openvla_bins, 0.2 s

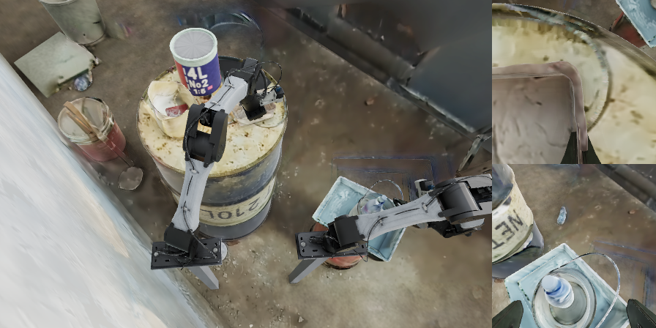R 583 122 1092, -23 -43 88, 96 -23 13, 91. L 50 -179 1110, 34 29 89, 32 86 -40, 5. Camera 1816, -1 -47 -89

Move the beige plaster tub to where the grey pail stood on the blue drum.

128 128 128 128 128 128 255 128 128 128 128 127 128 0
